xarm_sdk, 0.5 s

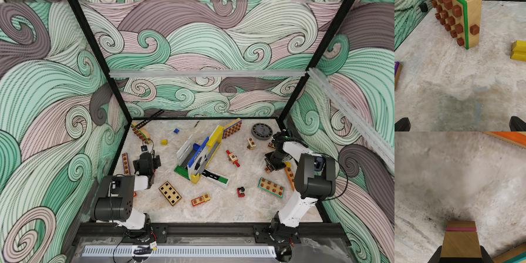R 319 -359 38, 0 -1 -100, -94 -34 1, 31. L 366 360 60, 80 32 -52, 32 -94 -9, 95. Camera -116 52 876, 65 1 -76, 0 -100 -1
right.set_servo_cartesian([318.8, -359.4, 37.7, 179.7, -0.3, -70.4])
right.set_gripper_position(273)
left.set_servo_cartesian([366.4, 359.6, 60.0, -169.9, -58.4, 9.9])
left.set_gripper_position(844)

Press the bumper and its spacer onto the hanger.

right.set_servo_cartesian([296.0, -370.9, 99.5, 179.4, -0.1, -77.1])
right.set_gripper_position(0)
left.set_servo_cartesian([366.5, 359.6, 60.1, -169.9, -58.4, 9.9])
left.set_gripper_position(850)
